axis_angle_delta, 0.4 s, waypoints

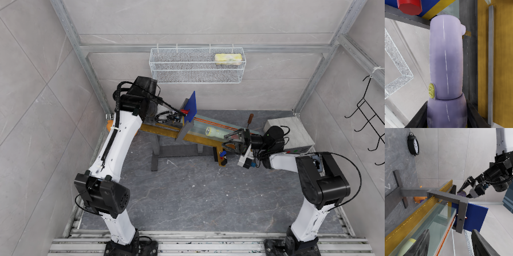R 351 -65 242, 2 100 5, -3 -5 100, 54. L 450 219 323, 66 -3 -75, -71 29 -64, 44. Camera -114 72 896, 63 0 -77, -1 -100 0

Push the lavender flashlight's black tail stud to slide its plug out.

right position: -0.4 -0.1 -0.4; rotation: -0.01 1.00 0.05 0.4; gripper: 5.5
left position: 0.1 -0.2 -1.0; rotation: 0.14 0.85 -0.50 2.1; gripper: 0.0
